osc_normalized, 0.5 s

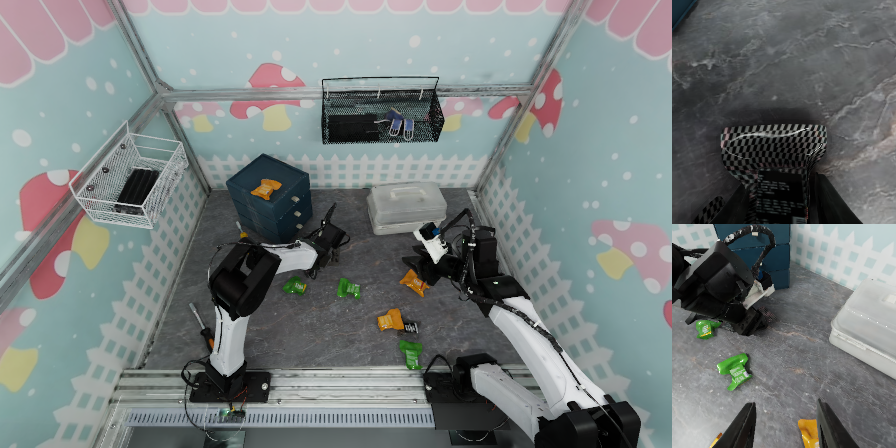R 278 -173 214, 61 62 -49, 71 -71 -1, 44. L 409 67 14, 57 -4 -82, -7 -100 0, 43. Camera -136 30 859, 63 0 -78, 0 -100 0

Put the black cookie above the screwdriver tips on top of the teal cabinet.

[0.000, 0.000, 0.000, 0.000, 0.000, 0.000, 0.04, -0.072, 0.015, 0.243, 0.000, -0.002, 0.004, 1.00]
